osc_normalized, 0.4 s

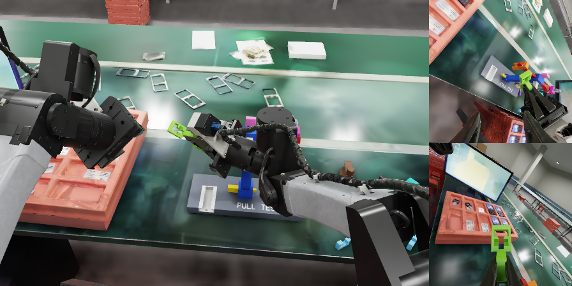R 300 56 267, 44 89 -7, 79 -35 51, 10. L 220 153 319, 69 -22 -69, 39 -68 61, 50. Camera -262 -45 730, 76 8 -64, 10 -99 0

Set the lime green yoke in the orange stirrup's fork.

[-0.160, -0.212, -0.033, 0.042, -0.140, -0.095, 1.00, 0.069, -0.197, 0.099, -0.215, 0.139, 0.010, -0.08]
